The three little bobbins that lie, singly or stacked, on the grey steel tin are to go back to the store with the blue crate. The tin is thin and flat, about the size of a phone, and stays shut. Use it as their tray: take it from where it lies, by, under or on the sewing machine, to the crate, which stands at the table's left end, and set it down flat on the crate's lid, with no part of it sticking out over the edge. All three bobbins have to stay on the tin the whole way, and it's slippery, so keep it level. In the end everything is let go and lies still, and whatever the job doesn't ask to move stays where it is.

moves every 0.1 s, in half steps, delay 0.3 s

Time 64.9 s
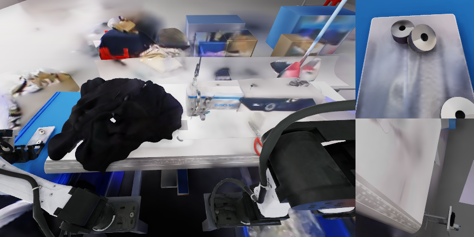C550 R626618302558530576517405524091 L333655334500551586600494503086

L487520512498498506490
L489518511495498502490
L490516509491496501490
L491516507490496503490
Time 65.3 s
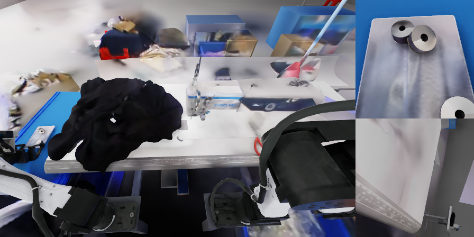C550 R626618302558530576517405524091 L332655335500547588600499500086

L491516507490494503490
L491516507489494500490
L493518506489494500490
L491516507489494500490
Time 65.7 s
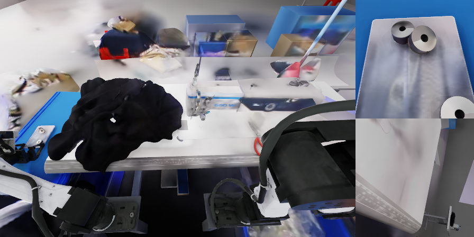C550 R626618302558530576517405524091 L331655336501546589600500499086

L491516505489494500490
L490516504489494500490
L490516503489494500490
L490516503489494500490
L492516503489494500490
L492516503489494500490
L496512500494496500514
L502506496500500500500
L503506499498500499505
L500506500
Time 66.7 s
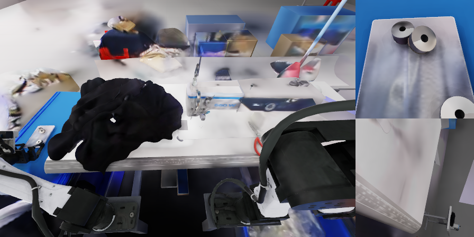C550 R626618302558530576517405524091 L331655336501545589600500499086

L498506499
L498506499
L498506499
L481436505501498513500
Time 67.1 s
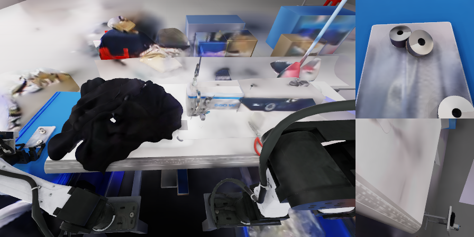C550 R626618302558530576517405524091 L332655336501544590600500498091

L461364510505498530500
L459342511508498533500
L455324516512500539500
L462322519515504543500
L471332518517508544500
L470314501516510541500
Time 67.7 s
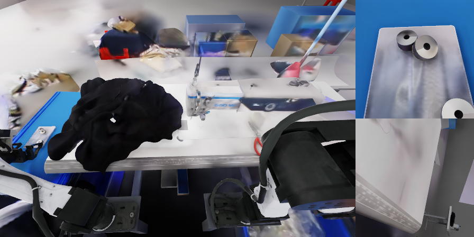C550 R626618302558530576517405524091 L330650335498547588600503500091

L466292484516510541500
L469292464513510538500
L480300453512508533500
L511402461510506508500
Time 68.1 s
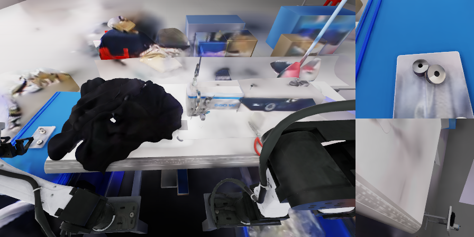C550 R626618302558530576517405524091 L328639334496547588600507500091

L533500472506504485500
L529510492506506490500
L513492505509506499500
L495458511512506513500
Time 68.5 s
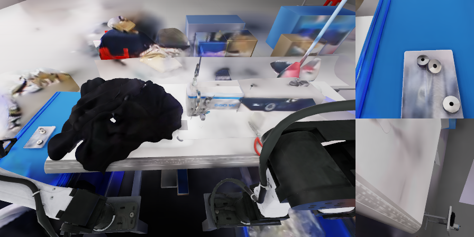C550 R626618302558530576517405524091 L329630324498550587600500502091

L488440513512506518500
L488440513512506518500
L488438513514506519500
L488440513512506518500
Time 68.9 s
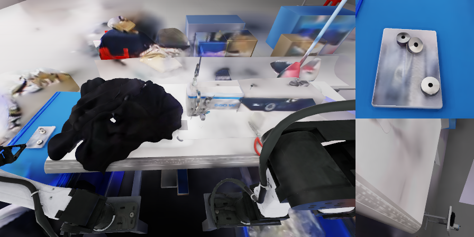C550 R626618302558530576517405524091 L333637323503552586600491502091

L487444510510504517500
L488450508507502514500
L491462505504502510500
L495482502
